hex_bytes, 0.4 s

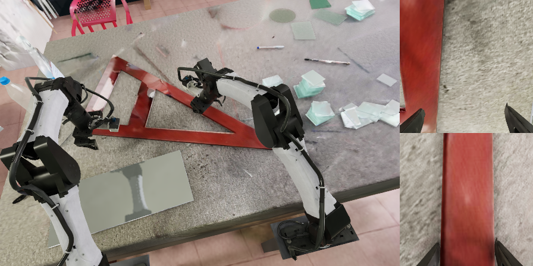R -63 685 566, -38 87 31, 60 -2 80, 60. L -441 631 400, 0 100 -2, 5 -2 -100, 91. Camera 700, -8 85 53, 100 9 0

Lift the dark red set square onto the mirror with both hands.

7A87F487481C7EC7EAC8B800800800800800800000
